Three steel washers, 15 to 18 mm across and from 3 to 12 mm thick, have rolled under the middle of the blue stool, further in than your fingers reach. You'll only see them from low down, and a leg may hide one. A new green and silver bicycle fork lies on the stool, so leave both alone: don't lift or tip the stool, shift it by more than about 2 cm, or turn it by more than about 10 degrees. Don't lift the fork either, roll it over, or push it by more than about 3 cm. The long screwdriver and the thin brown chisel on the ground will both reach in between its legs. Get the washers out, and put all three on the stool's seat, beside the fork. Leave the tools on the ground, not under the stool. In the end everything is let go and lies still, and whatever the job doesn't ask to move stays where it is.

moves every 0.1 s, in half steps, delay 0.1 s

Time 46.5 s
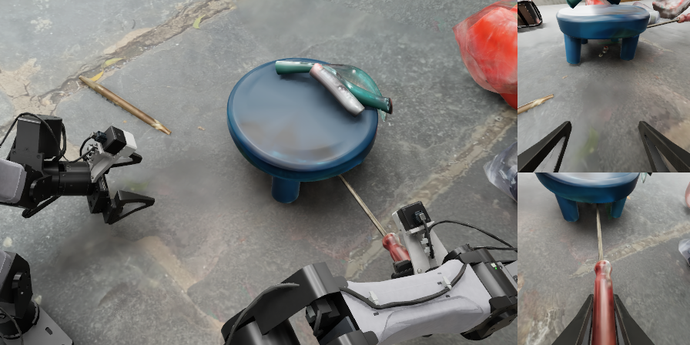C555 R552690341486571569595490530026 L453701391583546531534500406092

R456524425489520520490
R442528422490518518490
R426530412489518520490
R436526425490514518490
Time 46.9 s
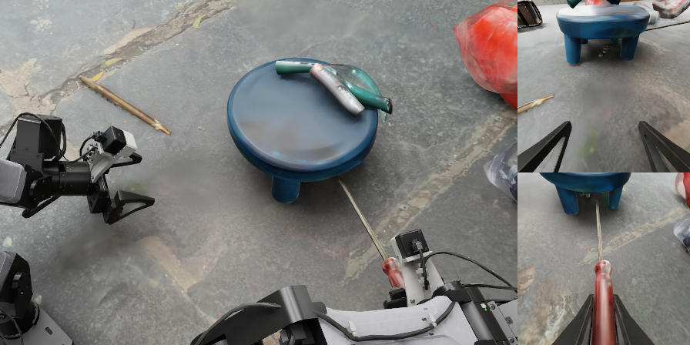C555 R550690333492572569597490522026 L453701391583546531534500406092

R429524435492512517490
R415530441492510520490
R397534434492512523490
R415528446493508521490
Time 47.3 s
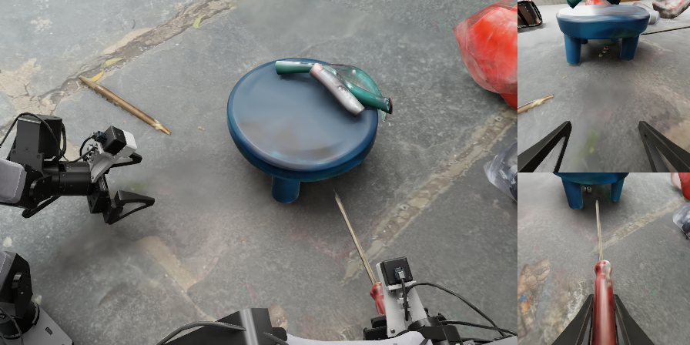C555 R543689323498572569598489514026 L453701391583546531534500406092

R410526460493510521490
R398530469493512524490
R376534469494514528490
R405530473494514528490
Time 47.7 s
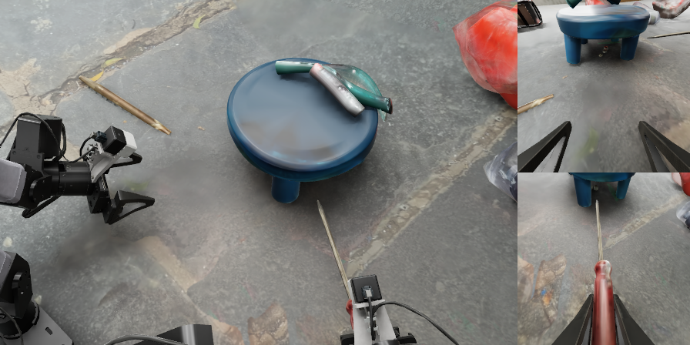C555 R532689318501572570599488511026 L453701391583546531534500406092

R409530486494514525490
R401532497494516528490
R387536503494516528490
R408530501493514527490
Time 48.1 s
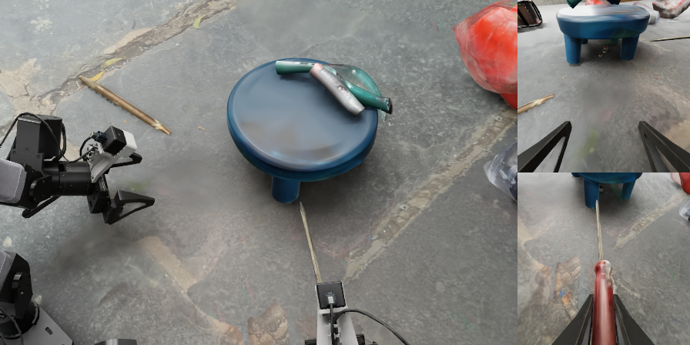C555 R519689318505571570599488505026 L453701391583546531534500406092

R426532506493514527490
R438538506493514527490
R436540507493514527490
R445538504492514525490
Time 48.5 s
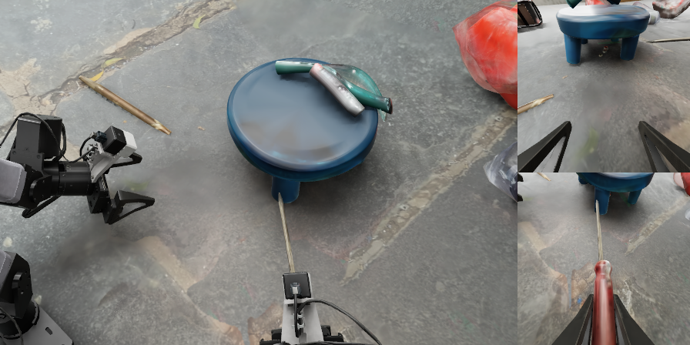C555 R512688321506570571599489503026 L453701391583546531534500406092

R455536500492514523490
R462538499492512523490
R463540494489512523490
R465540496490510521490
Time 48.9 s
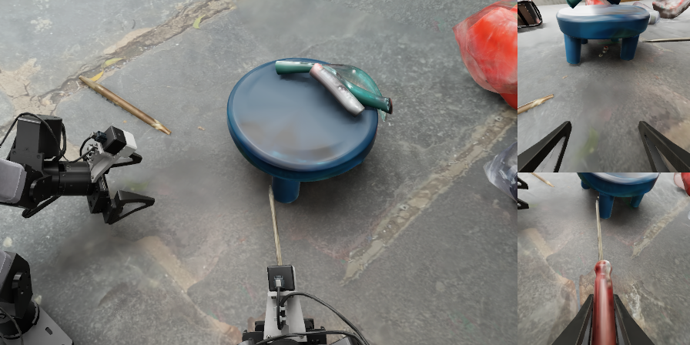C555 R508688323507569572600490500026 L453701391583546531534500406092

R465540496489510520490
R467540493489510520490
R473540490489510520490
R480540486487510518490
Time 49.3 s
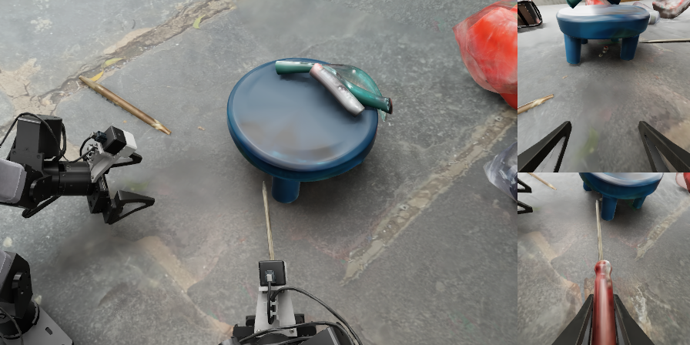C555 R505688325507569572600491499026 L453701391583546531534500406092

R483540486489510517490
R483540486489508517490
R483540486489506517490
R483540486489506517490
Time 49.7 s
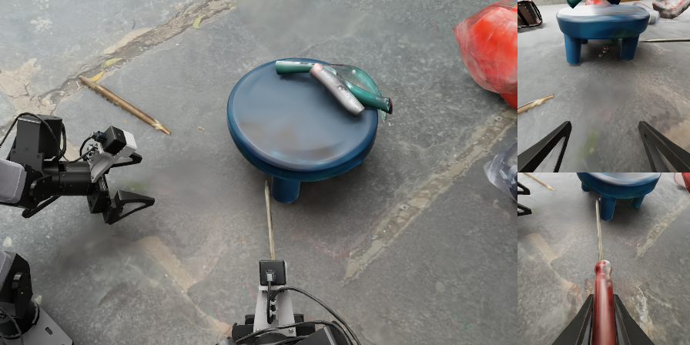C555 R505688325507569572600493497026 L453701391583546531534500406092

R484536487489504514490
R487526490492504511490
R492516494494502508490
R493508496497500506490
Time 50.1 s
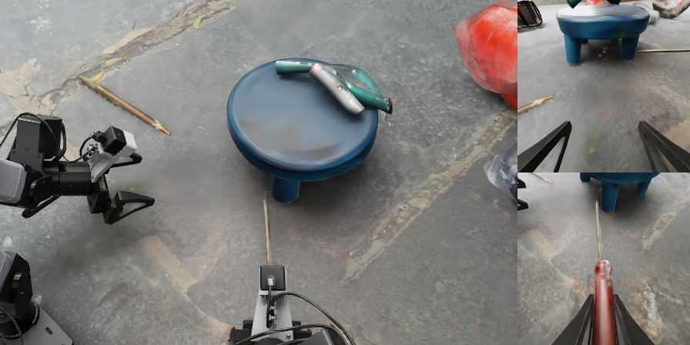C555 R504692323506572569600497495026 L453701391583546531534500406092

R494504497
R494502497
R496500499
hold
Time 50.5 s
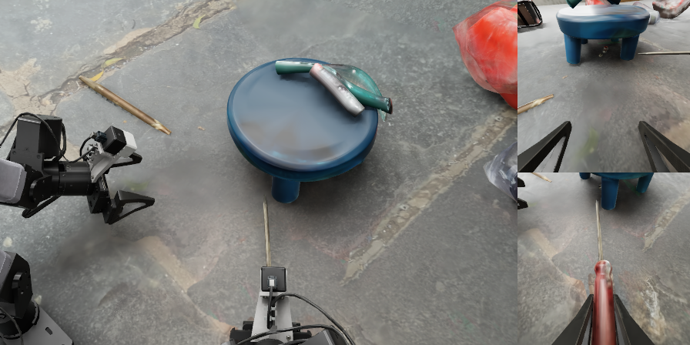C555 R503692323505573568600498495026 L453701391583546531534500406092

hold
hold
hold
hold
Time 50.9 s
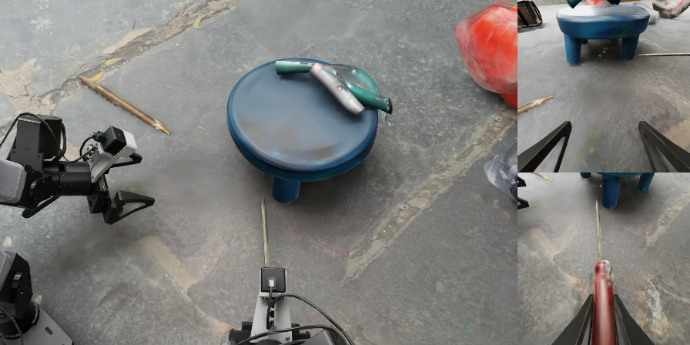C555 R503693323504573568600499495026 L453701391583546531534500406092

hold
R503490523504514496490
R504484544508528492490
R496482558511534489490
R500478559516540487490
R507478558517544492490
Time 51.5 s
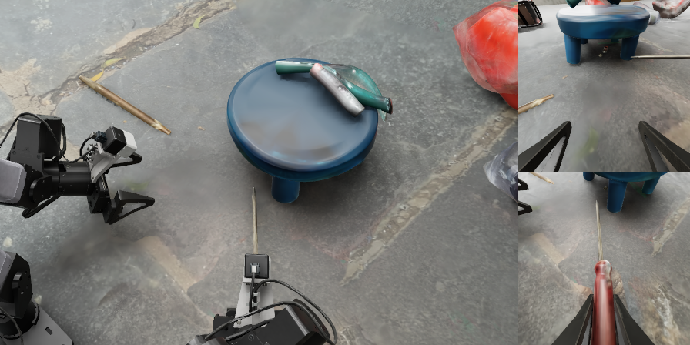C555 R496693330507573568600498492026 L453701391583546531534500406092

R514476557520546492490
R518482558518548493490
R520484559517548492490
R521476564520548492490
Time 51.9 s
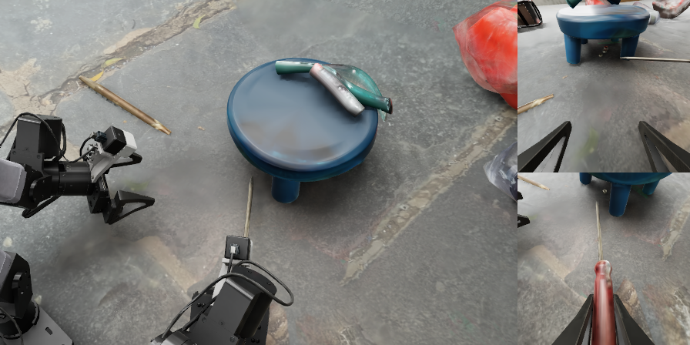C555 R490695337513573567598498482026 L453701391583546531534500406092

R521468566524550490490
R521452575531550489490
R524436583537552489490
R523436588538554490490
